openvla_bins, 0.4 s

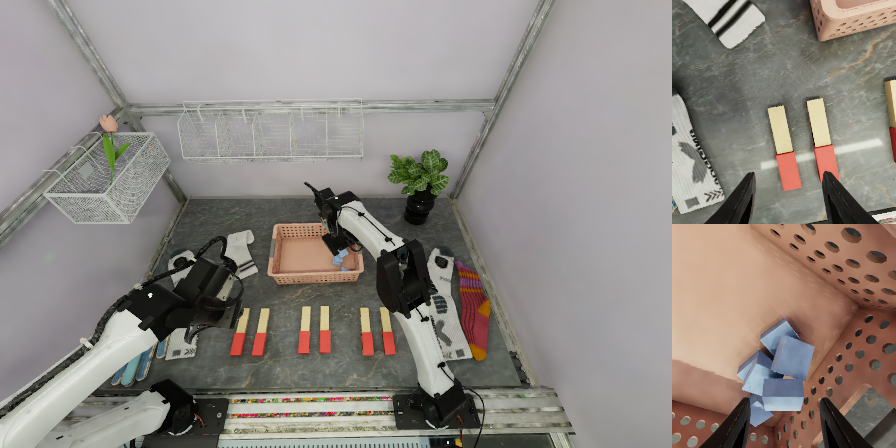R 19 82 866, 6 51 86, 84 -49 24, 52. L -271 221 669, 8 32 95, 98 15 -13, 50. Camera 790, 0 -64 -77

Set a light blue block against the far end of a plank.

128 128 128 128 128 128 140 128 128 128 128 128 128 134
